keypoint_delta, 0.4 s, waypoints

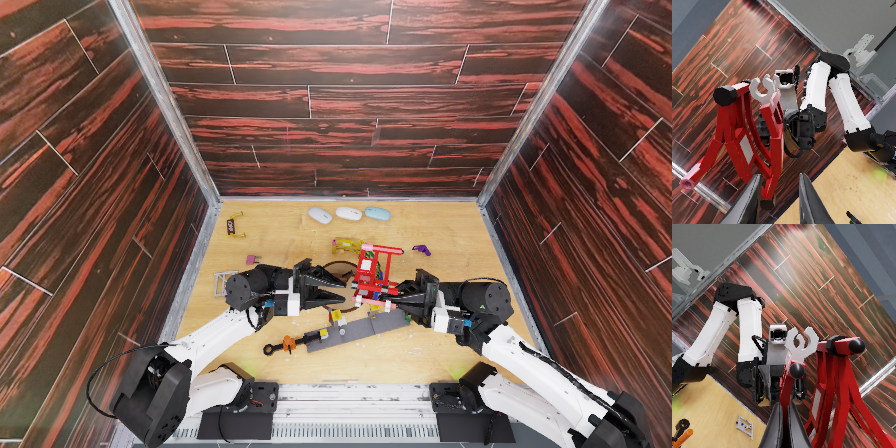R 100 517 226, -95 -25 -16, 9 -74 66, 6. L 5 535 250, 93 -21 -29, -4 75 -66, 25. Camera 911, 0 78 62, 100 0 0

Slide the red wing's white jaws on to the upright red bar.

R499505497503495495501504487 L500504498500497499501505493
